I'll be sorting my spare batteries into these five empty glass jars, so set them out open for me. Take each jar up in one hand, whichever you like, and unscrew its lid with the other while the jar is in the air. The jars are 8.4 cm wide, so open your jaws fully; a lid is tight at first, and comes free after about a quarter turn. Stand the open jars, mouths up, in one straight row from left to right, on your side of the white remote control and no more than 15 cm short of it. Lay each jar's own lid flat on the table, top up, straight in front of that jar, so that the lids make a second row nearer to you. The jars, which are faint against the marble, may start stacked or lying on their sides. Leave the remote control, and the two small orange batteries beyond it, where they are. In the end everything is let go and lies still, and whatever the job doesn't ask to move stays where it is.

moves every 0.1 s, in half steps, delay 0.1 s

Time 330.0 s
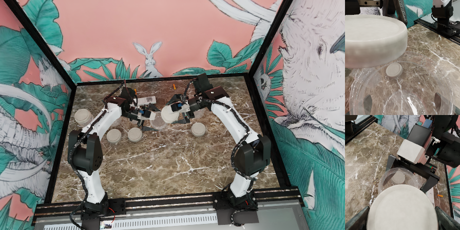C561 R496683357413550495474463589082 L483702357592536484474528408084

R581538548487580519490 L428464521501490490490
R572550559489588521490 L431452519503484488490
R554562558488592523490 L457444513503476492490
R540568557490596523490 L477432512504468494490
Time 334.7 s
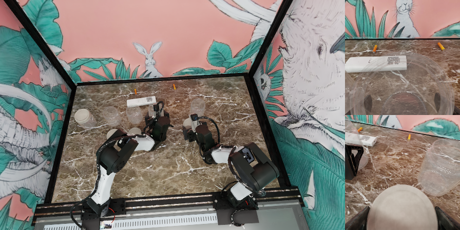C561 R520729369468546583593499537082 L473733390481530593598504519084

L482476505510486499490
L482476505510486499490
R500500500 L478476506514484497490
L473474510518482495490
L467482512520478495490
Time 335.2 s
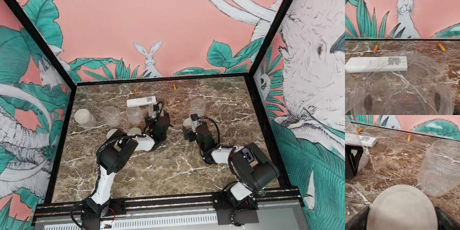C561 R520729369468545583593499536082 L473732390480529594598503520084

L461490511520476497490
L461492509518478499490
L465488508516480499490
L474480506514484499490
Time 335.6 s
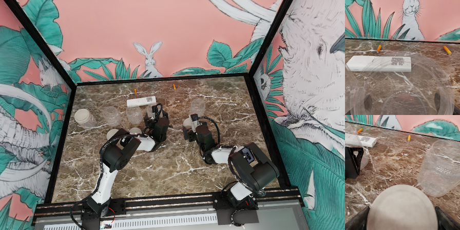C561 R520729369468545583593499536082 L471735391476525594597500524084

L476482504510486501490
L488500497502494504514
L499516490493500508507
L499516490493500508506
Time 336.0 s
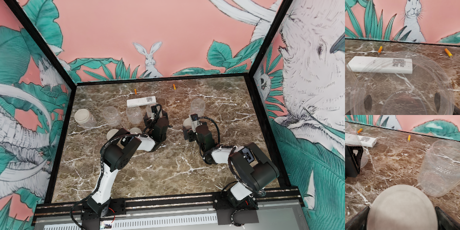C561 R520729369468545583593499536082 L471734392476524594597499525086

L497516492493500508500
L486510477493494508500
L481504461495490510500
L485502433491490513500
